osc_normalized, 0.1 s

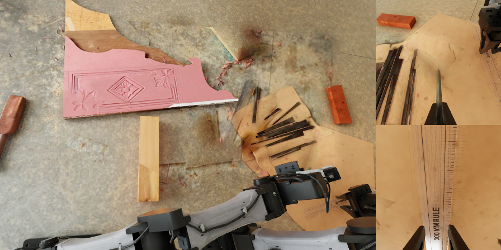R 80 -641 32, 0 1 -100, -98 -21 0, 31. L 173 -463 98, 24 -80 -56, -96 -27 -3, 7. Camera 152 -24 712, 28 -14 -95, -4 -99 14

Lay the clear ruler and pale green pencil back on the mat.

[0.000, -0.001, -0.023, 0.000, 0.000, 0.000, 0.42, 0.000, 0.003, -0.020, 0.000, 0.000, 0.000, 0.92]
